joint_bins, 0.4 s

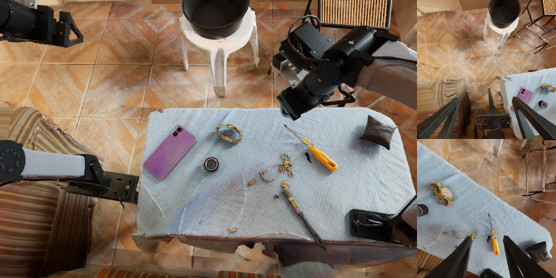R joints 49 101 90 -66 2 9, 246 -117 142, 15 13 -98, 64 -76 0, 55. L joints 11 77 99 -85 7 12, 276 436 305, 47 -3 -88, -4 -100 1, 92. Camera -84 -1 715, 35 14 -93, 16 -98 -9

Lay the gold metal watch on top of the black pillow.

142 158 153 127 128 127 143 128 128 128 128 128 128 255
